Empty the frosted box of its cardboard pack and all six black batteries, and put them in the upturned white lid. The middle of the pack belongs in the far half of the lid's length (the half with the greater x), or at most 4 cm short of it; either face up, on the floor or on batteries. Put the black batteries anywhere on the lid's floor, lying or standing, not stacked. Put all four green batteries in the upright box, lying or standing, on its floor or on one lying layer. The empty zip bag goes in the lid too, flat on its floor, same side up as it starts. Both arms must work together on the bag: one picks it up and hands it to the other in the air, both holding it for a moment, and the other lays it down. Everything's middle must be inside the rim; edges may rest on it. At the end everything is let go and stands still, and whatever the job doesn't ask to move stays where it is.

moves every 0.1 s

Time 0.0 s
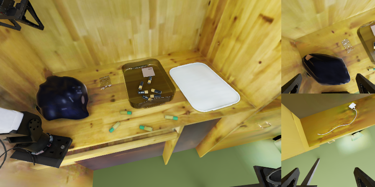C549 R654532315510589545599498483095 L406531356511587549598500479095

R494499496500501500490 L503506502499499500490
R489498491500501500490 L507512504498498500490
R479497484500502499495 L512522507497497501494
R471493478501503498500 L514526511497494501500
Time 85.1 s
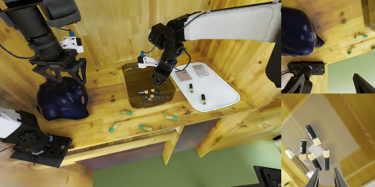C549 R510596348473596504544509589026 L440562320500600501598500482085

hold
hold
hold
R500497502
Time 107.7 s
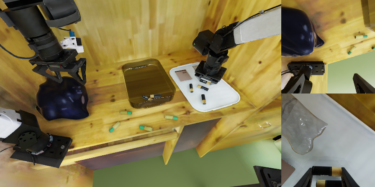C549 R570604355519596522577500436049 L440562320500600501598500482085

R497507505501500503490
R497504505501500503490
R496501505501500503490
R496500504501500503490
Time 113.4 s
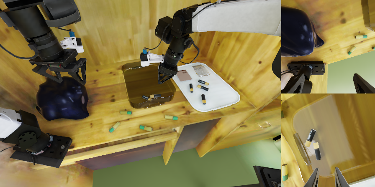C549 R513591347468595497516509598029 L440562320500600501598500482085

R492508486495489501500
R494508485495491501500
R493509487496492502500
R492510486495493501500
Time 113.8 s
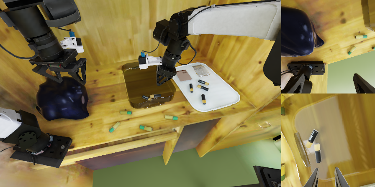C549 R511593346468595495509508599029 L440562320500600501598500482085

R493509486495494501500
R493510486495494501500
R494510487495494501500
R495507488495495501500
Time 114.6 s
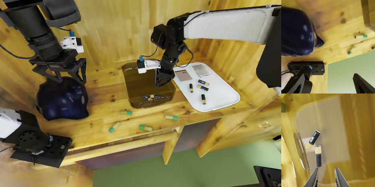C549 R510596345469595492502509600029 L440562320500600501598500482085

R497501489495499501500
R498501490496499501500
R498502492497499500500
R500502495
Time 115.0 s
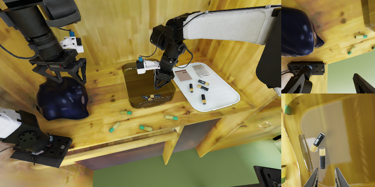C549 R509596343467594489501512599029 L440562320500600501598500482085

R501502497
R502502499
R502502500
R501502501
R501502501
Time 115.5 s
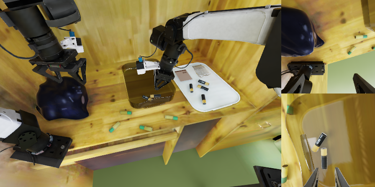C549 R509596342468594488501513599029 L440562320500600501598500482085

R501502501
hold
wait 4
R504502500
R506504499500500499500
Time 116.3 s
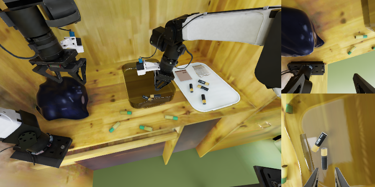C549 R509597342469594487501514599029 L440562320500600501598500482085

R505507498499500499500
R501505499500499499500
R500506498
R500509497499500498500
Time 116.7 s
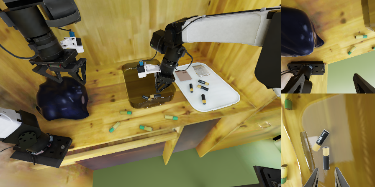C549 R510599341470594485501515599029 L440562320500600501598500482085

R500512497
R500512498499500498500
R500512497499500498500
R500512497499500497500
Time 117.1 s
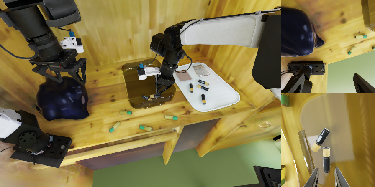C549 R511602340471594484501517598029 L440562320500600501598500482085

R499510497
R499510497
R499508497499501498500
R499507498
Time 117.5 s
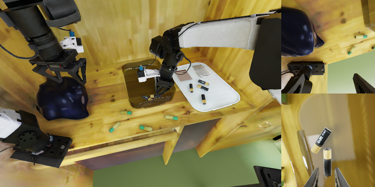C549 R510604339472594482501519598029 L440562320500600501598500482085

R499509498
R498508498
R498507498
R498506498
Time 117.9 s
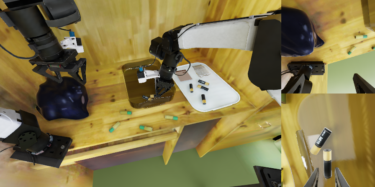C549 R510605339473594482501519598029 L440562320500600501598500482085

R499506499
R499505499
R499505499
R499505499
R500504500
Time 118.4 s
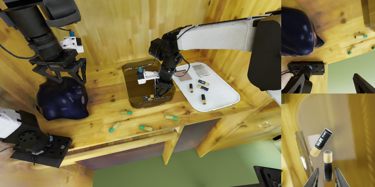C549 R510606338473595482501519598029 L440562320500600501598500482085

R500502501
hold
hold
hold
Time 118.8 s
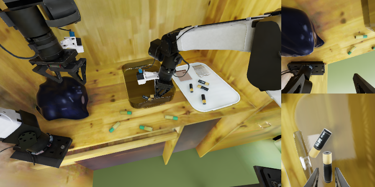C549 R510606339474595482502519598029 L440562320500600501598500482085

R500499500500499500477
R500499500500499500477
R500499500500499500490
R500499500500500500493
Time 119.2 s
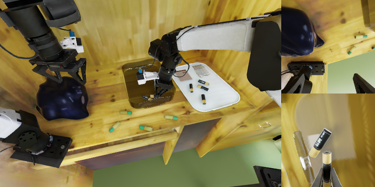C549 R510606339474595482502519598014 L440562320500600501598500482085

R500499500500500500493
R500499500500500500493
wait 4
R501495501
R502491502501500501490
R502484505503500502490
R502478508504500504490
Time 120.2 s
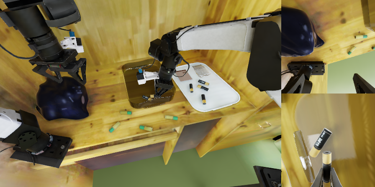C549 R510606339474595482502519598014 L440562320500600501598500482085

R502470510506499505490
R502461512507499507490
R503449512507499507490
R503438511507500507490
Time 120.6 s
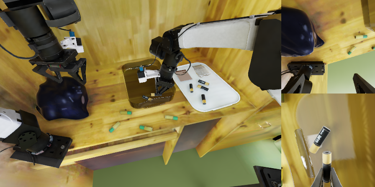C549 R511603340473595483501518598014 L440562320500600501598500482085

R509434507507501506490
R516436500506501505490
R529448496505502503490
R539462494504504502490
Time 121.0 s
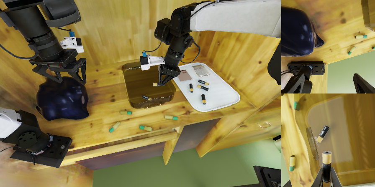C549 R515589340470595487503514599014 L440562320500600501598500482085

R545475494504505501490
R544481498506505501490
R540483501508505502490
R538483502510505503490
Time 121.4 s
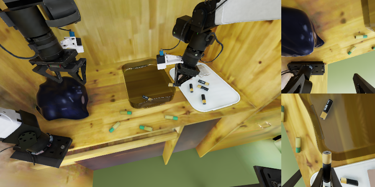C549 R531588337472595488511516598014 L440562320500600501598500482085

R538484502510505503490
R538485503511505502490
R538487504511505502490
R539489502510505501490
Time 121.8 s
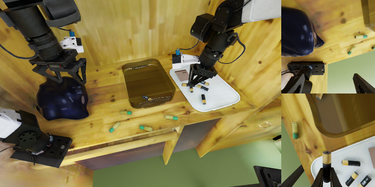C549 R544587335473596493518512598014 L440562320500600501598500482085

R540491502510505501490
R540492502510505501490
R540494501510505501490
R539495501510505500490
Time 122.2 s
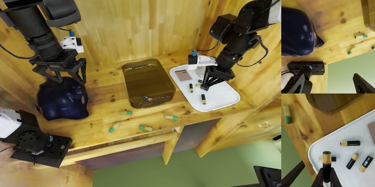C549 R558588333474597498525509596014 L440562320500600501598500482085

R538500501510504500490
R537503501510504500490
R535510501509503500490
R531514502509503500490
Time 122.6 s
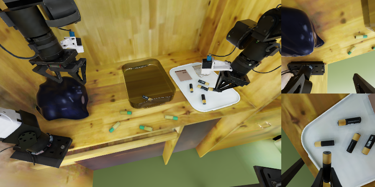C549 R569592331476597501531507595014 L440562320500600501598500482085

R520508505509501500490
R513509506509500500490
R509508508510500501490
R508510506509500501490
